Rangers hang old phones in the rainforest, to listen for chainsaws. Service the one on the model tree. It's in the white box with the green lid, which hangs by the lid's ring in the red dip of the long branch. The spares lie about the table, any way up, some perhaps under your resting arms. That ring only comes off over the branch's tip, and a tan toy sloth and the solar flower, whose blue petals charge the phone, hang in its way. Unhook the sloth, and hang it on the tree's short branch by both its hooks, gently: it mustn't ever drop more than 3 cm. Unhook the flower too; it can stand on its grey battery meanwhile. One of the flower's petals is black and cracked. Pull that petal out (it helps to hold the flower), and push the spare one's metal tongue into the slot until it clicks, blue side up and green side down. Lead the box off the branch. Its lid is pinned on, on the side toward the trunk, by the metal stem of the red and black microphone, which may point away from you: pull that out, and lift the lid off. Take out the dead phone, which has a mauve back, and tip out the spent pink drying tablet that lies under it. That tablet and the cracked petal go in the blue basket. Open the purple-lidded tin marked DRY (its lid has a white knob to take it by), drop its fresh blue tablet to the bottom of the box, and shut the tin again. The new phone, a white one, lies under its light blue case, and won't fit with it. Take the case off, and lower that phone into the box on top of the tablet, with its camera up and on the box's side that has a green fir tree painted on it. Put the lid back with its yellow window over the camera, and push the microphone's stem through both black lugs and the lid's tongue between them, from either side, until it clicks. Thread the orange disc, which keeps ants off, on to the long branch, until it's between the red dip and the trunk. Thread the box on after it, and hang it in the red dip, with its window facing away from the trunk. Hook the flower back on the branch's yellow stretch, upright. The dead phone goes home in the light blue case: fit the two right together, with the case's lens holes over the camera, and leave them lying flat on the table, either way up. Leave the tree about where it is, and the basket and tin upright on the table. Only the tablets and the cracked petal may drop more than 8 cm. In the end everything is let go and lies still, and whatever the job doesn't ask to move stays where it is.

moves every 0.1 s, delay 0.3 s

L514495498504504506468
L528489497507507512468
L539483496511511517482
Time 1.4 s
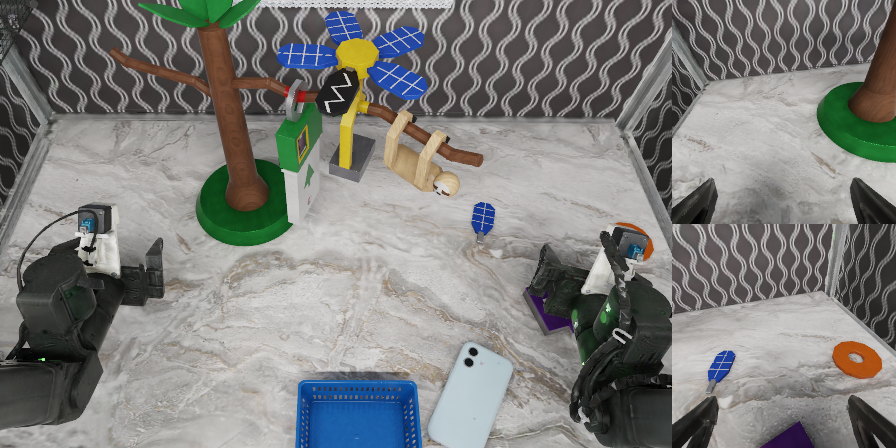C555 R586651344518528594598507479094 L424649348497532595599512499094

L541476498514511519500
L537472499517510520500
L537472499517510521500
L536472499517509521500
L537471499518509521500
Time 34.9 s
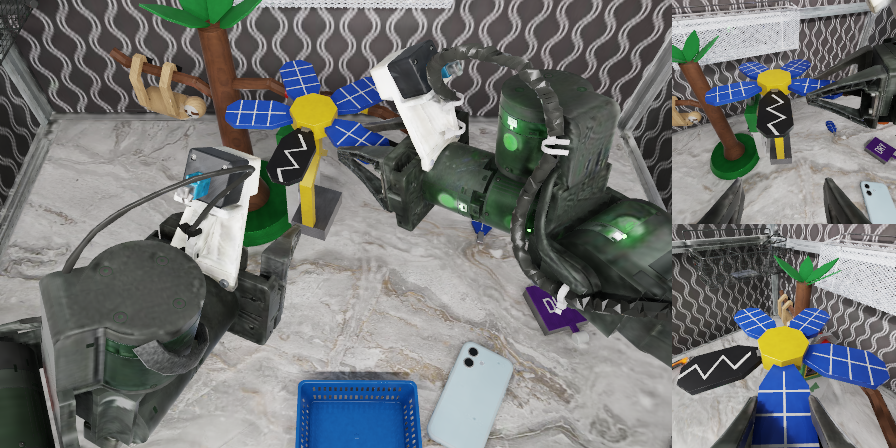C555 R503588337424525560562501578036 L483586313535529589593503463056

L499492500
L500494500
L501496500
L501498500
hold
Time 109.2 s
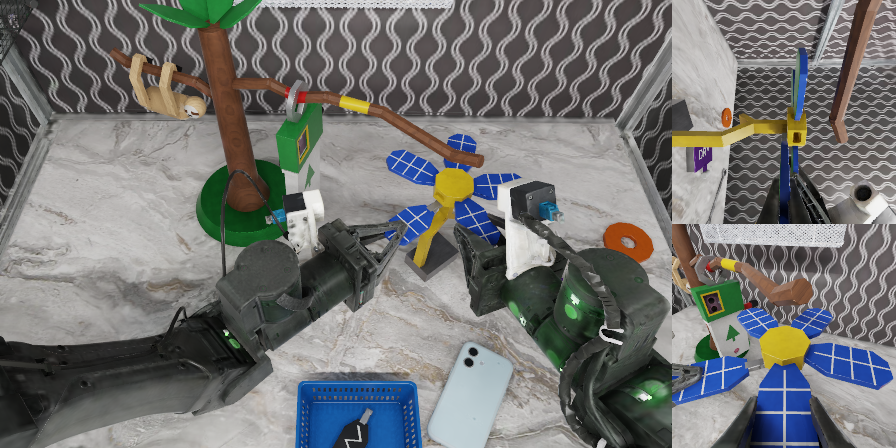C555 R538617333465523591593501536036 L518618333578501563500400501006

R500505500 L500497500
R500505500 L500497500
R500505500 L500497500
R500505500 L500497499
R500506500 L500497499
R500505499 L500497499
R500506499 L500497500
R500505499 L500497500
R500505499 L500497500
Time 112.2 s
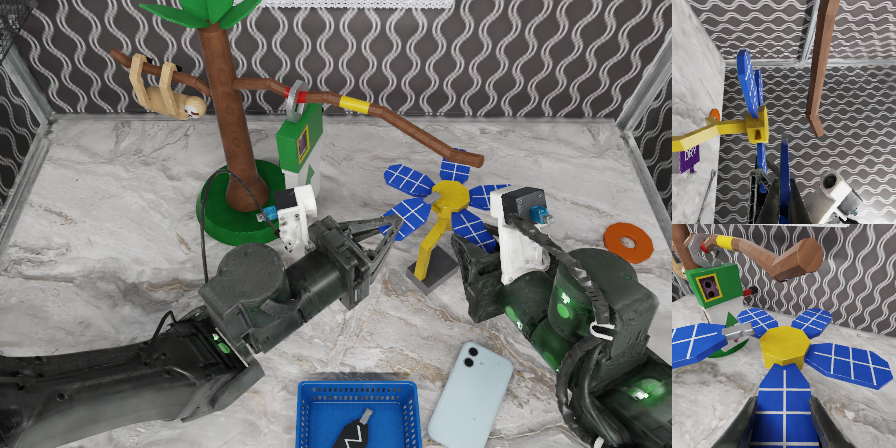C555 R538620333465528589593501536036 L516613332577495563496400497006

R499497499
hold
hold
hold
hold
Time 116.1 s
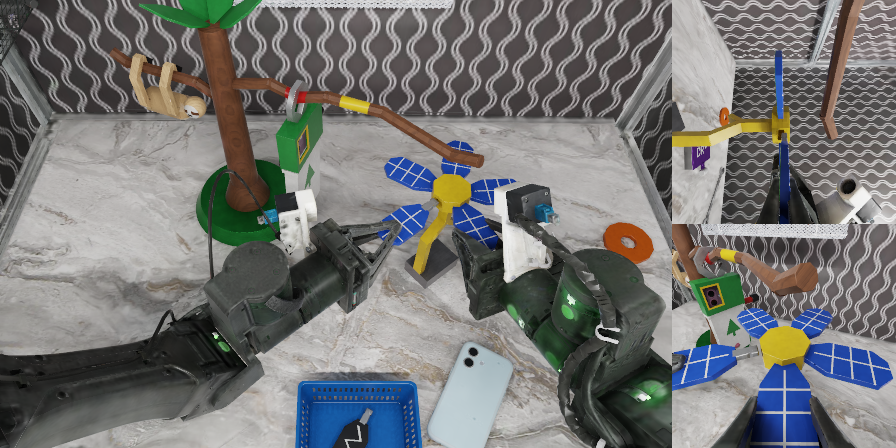C555 R538618333465526590593501536036 L516616332578500563499400501006

R499495501
R500495501
R500496501
R500498501
hold
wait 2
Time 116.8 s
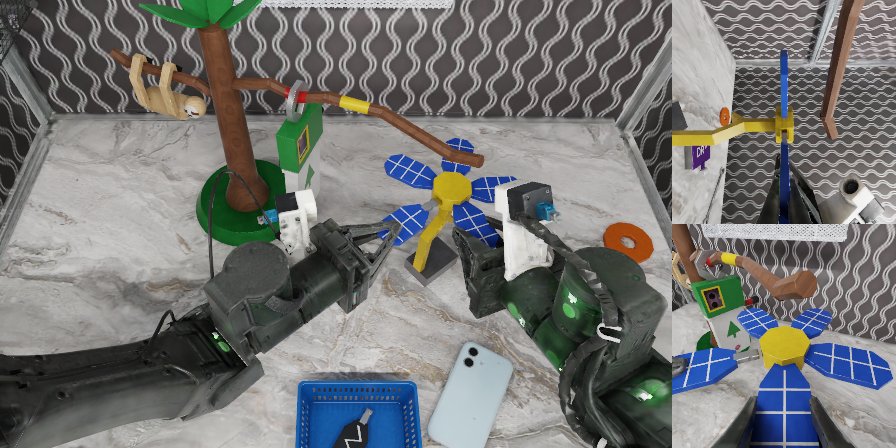C555 R538617333465525590593501536036 L516616332578500563500400501006

R497500499
R495499498500498500490
R494500497
R492500496500497500490
R493500497
R496500498
R497500499
R497500499
R497500499
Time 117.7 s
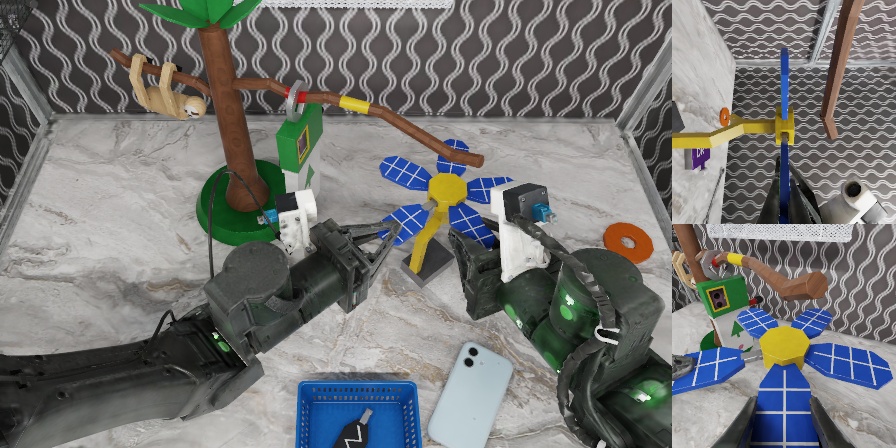C555 R536617332463525590593501538036 L516616332577500563499400501006

R497500499
R498500499
R498500499
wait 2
L503500502
L506500504
L508500506
L509501508
L508503506
R500502499 L508504506
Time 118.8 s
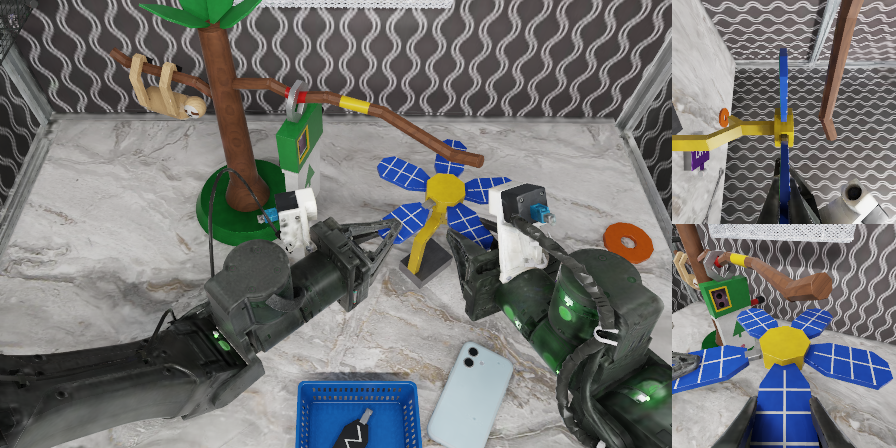C555 R536617332463525589592501538036 L516615332577500564499400501006

R499502499 L508504507
R499502499 L508504506
R499502499 L506504505
R499502499 L504504503
R499502499 L504504503
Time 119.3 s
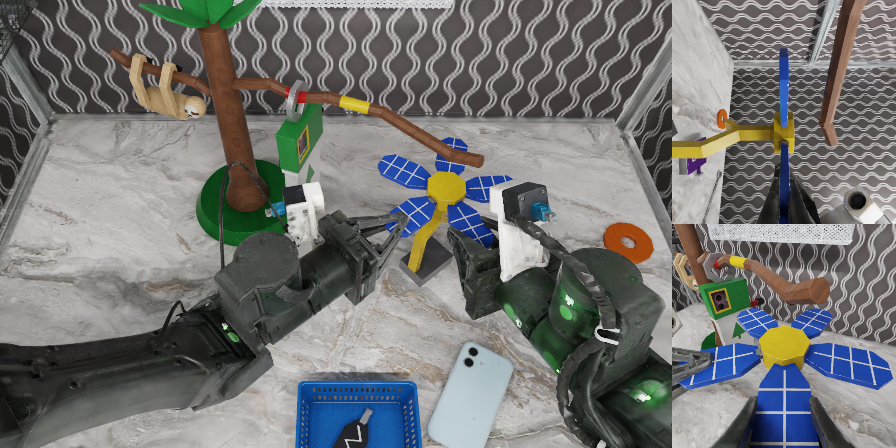C555 R536617332463524590593501538036 L518615334577500563499400500006

R499502499 L504504503
R499502499 L504504503
R499502499 L503504502
R497502499 L502503502
R497502498 L500503501
R496501498 L500502501
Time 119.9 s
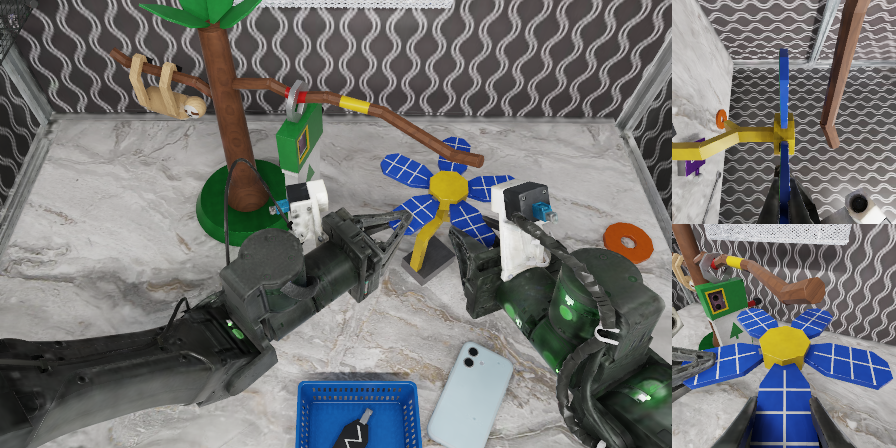C555 R537617332464524590593501537036 L519615335578500563499400500006

R496501498 L500502501
R496501498
R496501498
R496501498
R496501498
R496501498 L500502500500500501524
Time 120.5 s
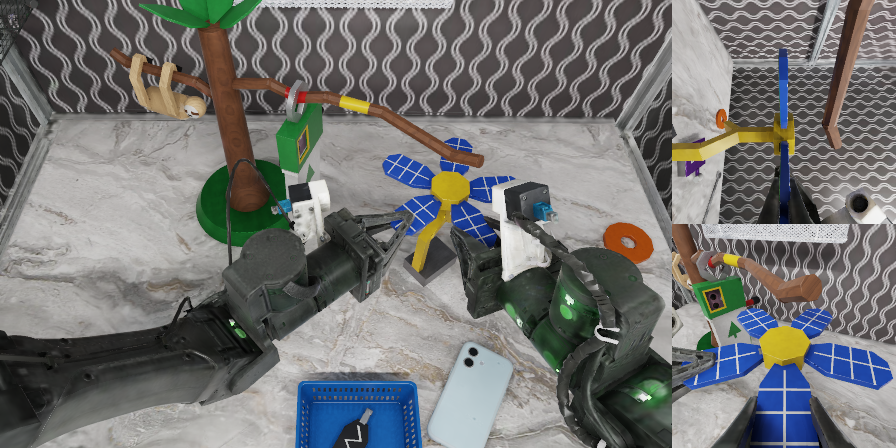C555 R537617333465525590593501536036 L520616335578499563499400500006

R496501498 L500502500500500501524
R498501499 L500501500500500501518
R510501505501506499490 L499499498
R516501508501510499490 L499498498
R516500508501510499490 L499498498
R514498507502509499490 L487498490
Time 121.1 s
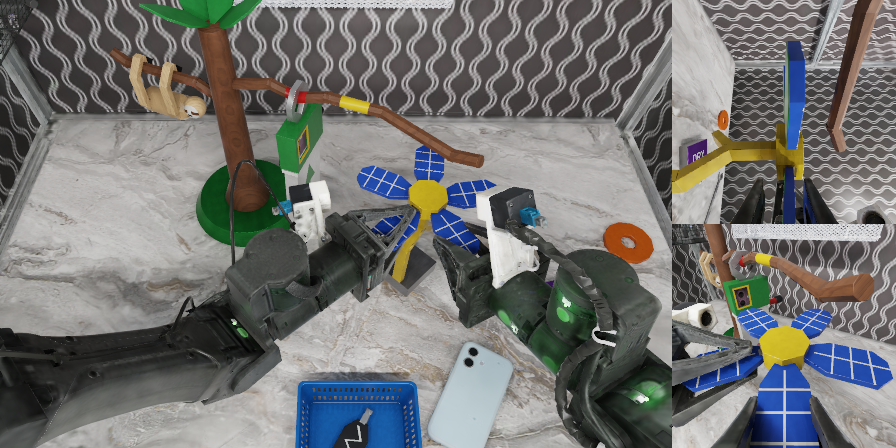C555 R531617330454525585588503547036 L520617336577500563500400501028

R512497507502508499490 L475498480
R510497505502506500490 L472498478
R507497504501504500490 L469496484506499506500
R504498502 L468497492510497512500
L470503500512495519528
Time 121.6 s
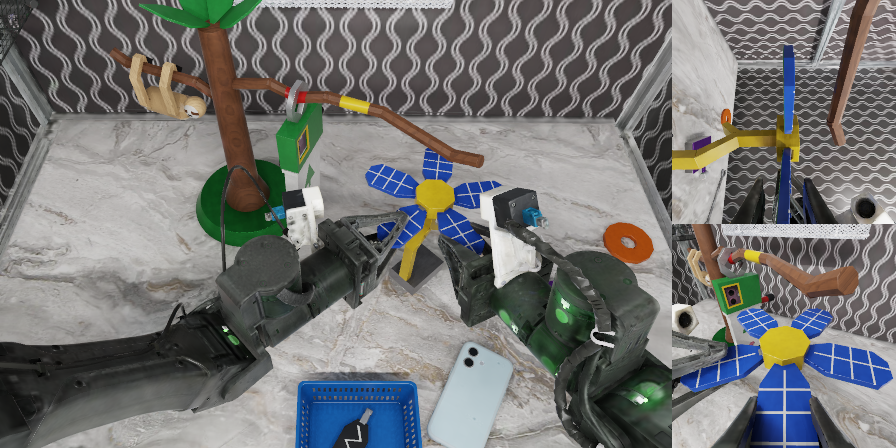C555 R534618331459525587591502542036 L517617333577501563500400501028

L474507504514495522528
R509500511500501500490 L480509507513495522515
R519501522500502500490 L483512508511495521500
R527503531500502500490 L484509507510495519500
R516502524 L487504505508497514500
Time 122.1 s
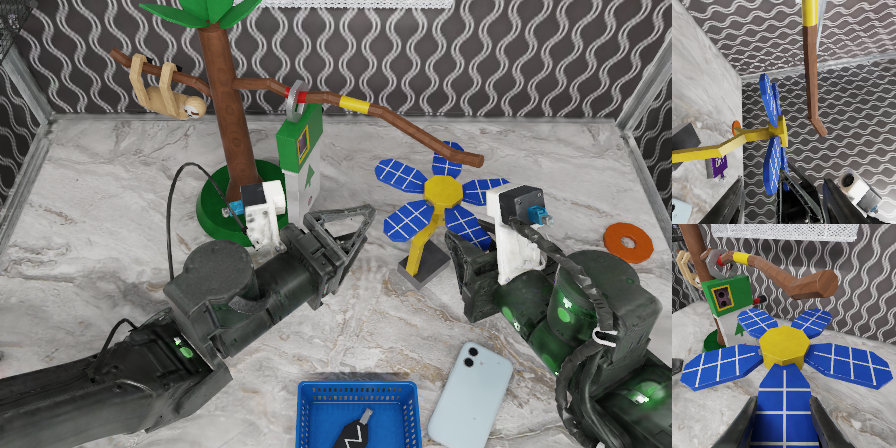C555 R536617332462525589592501539036 L507613331574503567514402488055

R511496523502497500490 L487500506509496513500
R509490526504495501490 L486498507510496513500
R514487533505496501490 L485496508511496513500
R512486528505497500490 L487494507509496510500
R511487527505496500490 L488492507510496511500
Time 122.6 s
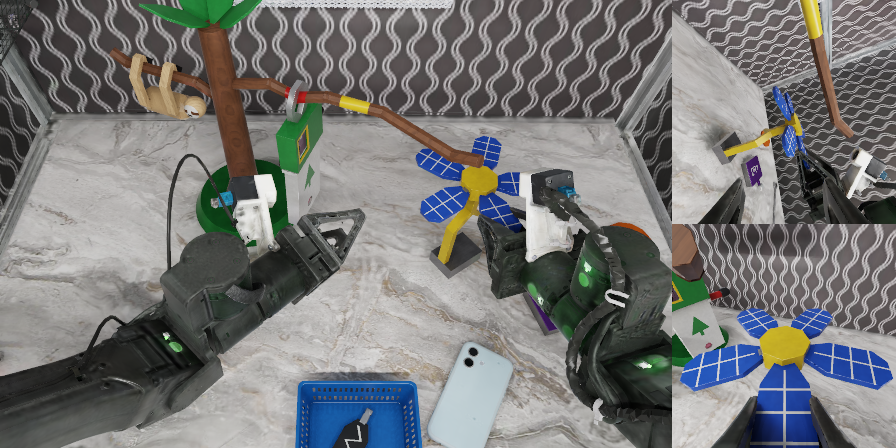C555 R548623341470529591595502530036 L503617334570511570534408480055

R511487528505495500490 L488492508510496512500
R517489534504496500490 L486491509511496513500
R513490528504497499490 L487491508510496510500
R512491527504497499490 L487492507510496510500
R512491528504496500490 L487492508510496511500
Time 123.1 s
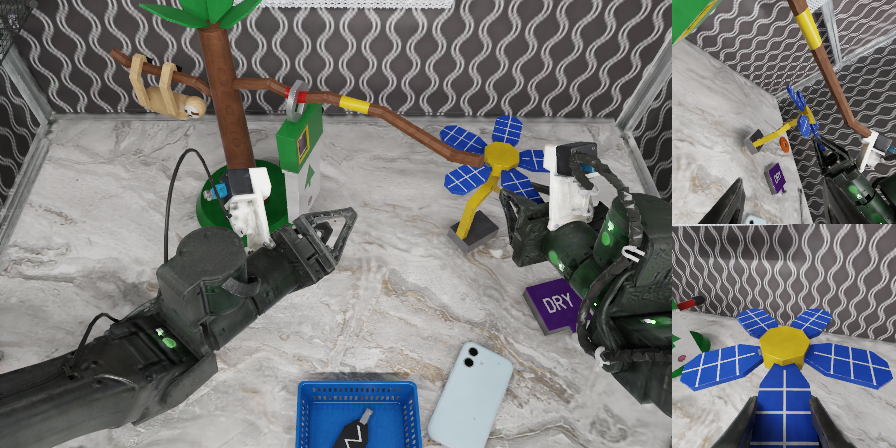C555 R558623352473527592596503527036 L499618336566514574548416473055

R518493535503497500490 L486492509511496513500
R515493528503497499490 L488491508510496510500
R514493528503497499490 L488490507510496511500
R514493529503497499490 L487490508511496511500
R519495535503497500490 L485490509512495513500
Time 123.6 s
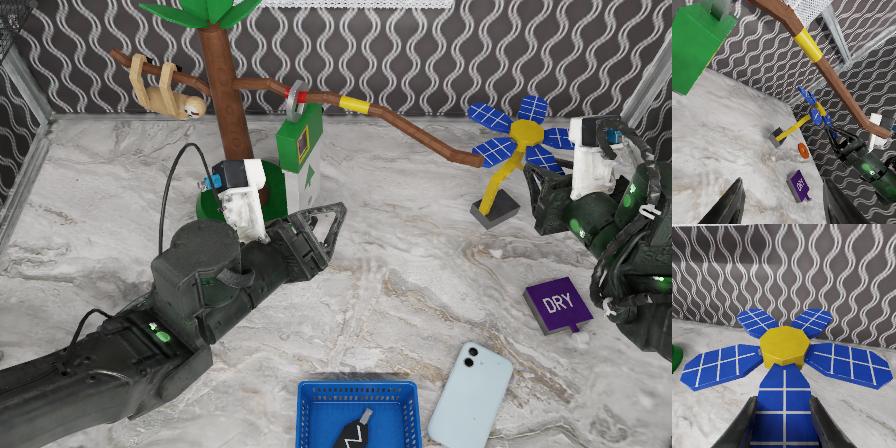C555 R568624364477527594597503523036 L496618339561516577560427467055

R515495528502497499490 L487490508510496510500
R515497527502497499490 L487490508510496510500
R515497528502497499490 L487489508511496511500
R519498534502498500490 L485489509512496513500
R515499527 L488489507510496510500
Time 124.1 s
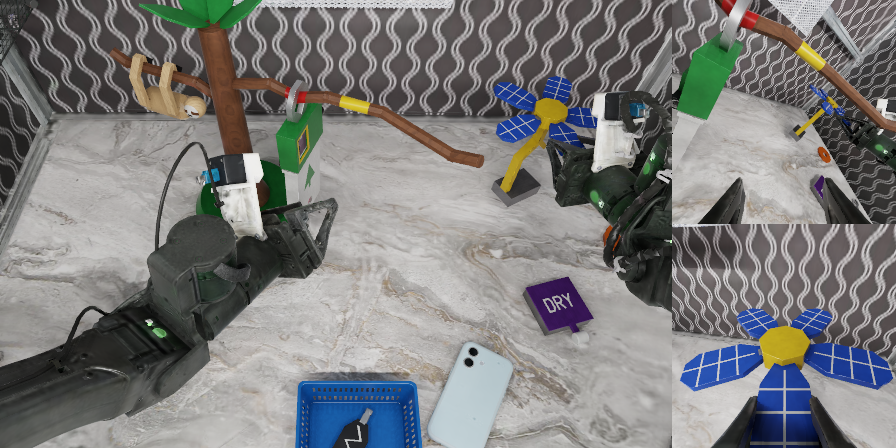C555 R578625374481526595598502519036 L493618341556516581571440463055

R513504524 L486489509512496513500
R509507521501497499490 L485489510513495514500
R505506519501496499490 L485489510512495512500
R502510513501496499490 L484489512514495514500
R498511508501496499490 L483489513515494516500
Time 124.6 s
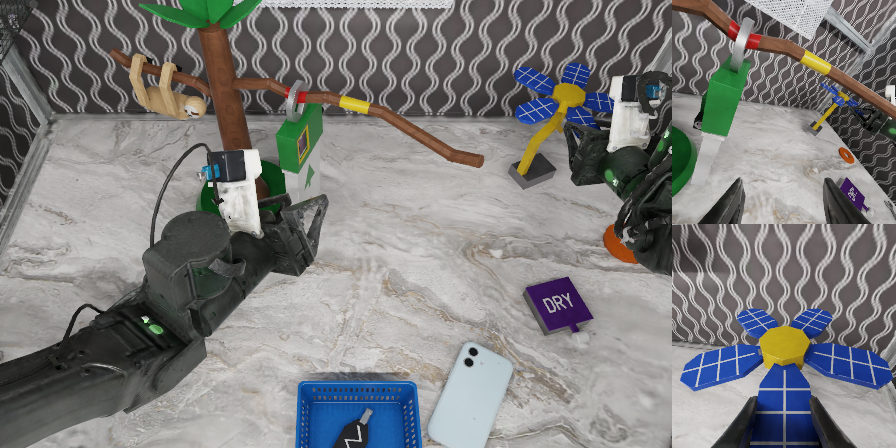C555 R586626384484525596599502516036 L489617344551516584580455460055

R495507506502495499490 L486489511514495513500
R494508504501495500490 L487491510513495513500
R494511503501495500490 L488494510512496512500
R494513502500496500490 L487496510511496512500
R495516501499496500490 L488497509509496510500
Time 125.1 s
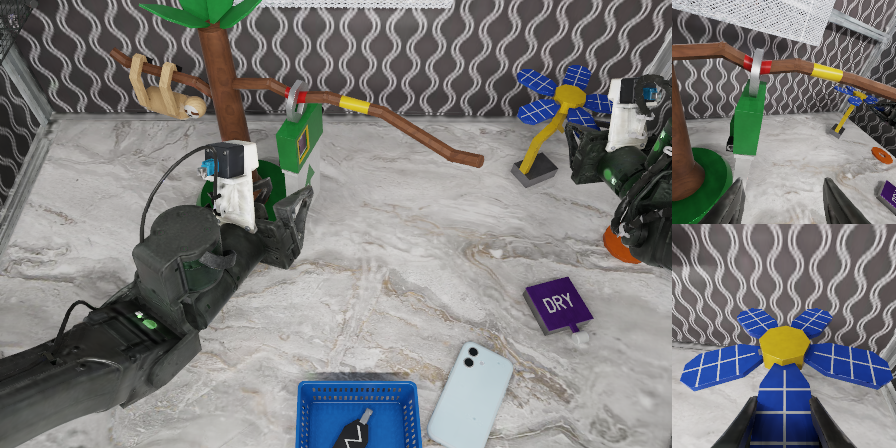C555 R589630387485524596599502515036 L484616347545513589588476459055

R494516500498496500490 L490498507509496509500
R494515499497496500490 L490499507509496509500
R494513499497496500490 L489500508509496510500
R494512499497496500490 L489501506507497508500
R494512499497496500490 L491501504505498505500
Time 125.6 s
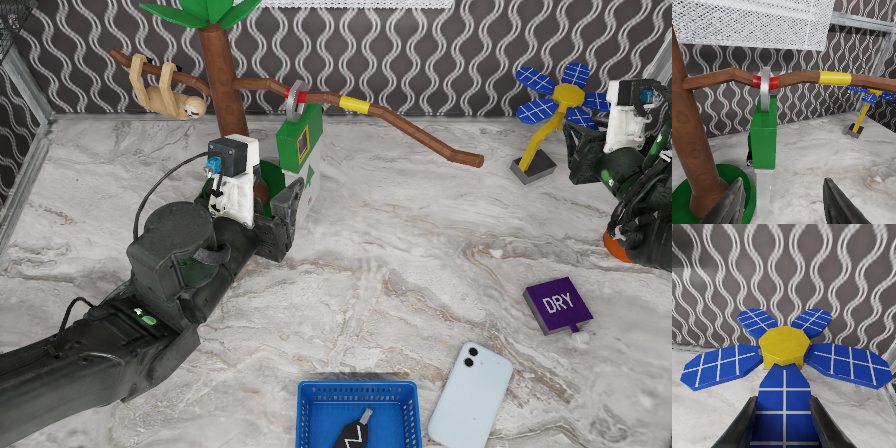C555 R589631388484522596599501516036 L482614349540509591592492461055

R494512499497496500490 L494502502503499503500
R495512499497497500490 L496504501
R496509499498498501490 L496505500
R497506499 L496505500
R498503499 L496505500
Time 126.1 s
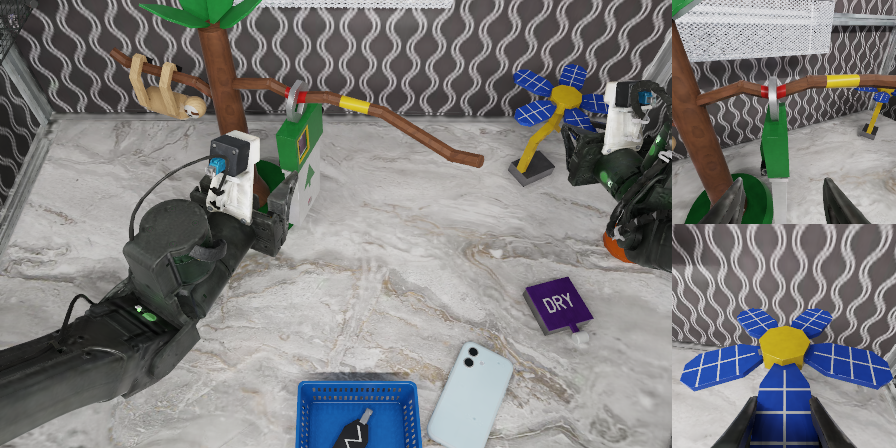C555 R588632388483523596598501518036 L480613351538506592593502462055

L497505500
L499503500
hold
hold
hold
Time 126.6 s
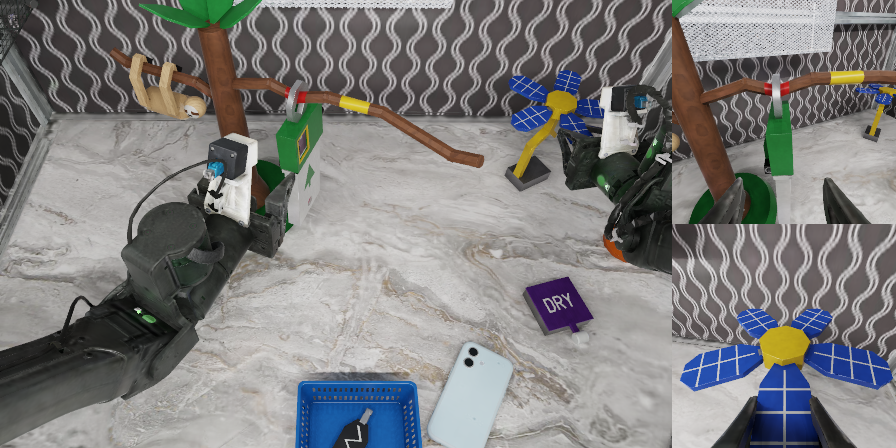C555 R588634388481524595598501519036 L479614351537506593593503463055

L504501513499500498500
L508501526498499497500
L508499525499499496500
L510490525501500495500
L510485522502501494500
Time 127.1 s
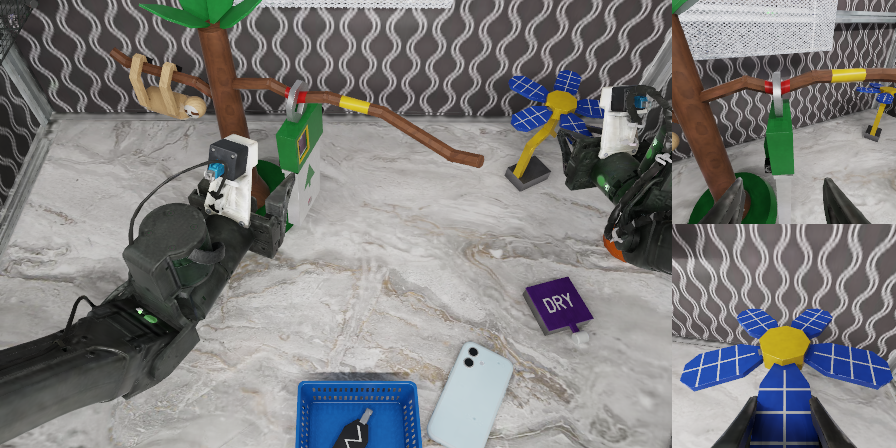C555 R588634388481524595598501519036 L479616353536507593593503464055

L510483521502501494500
L510485520502501495500
L510486516502502495500
L510488516502502496500
L509488513501502496500
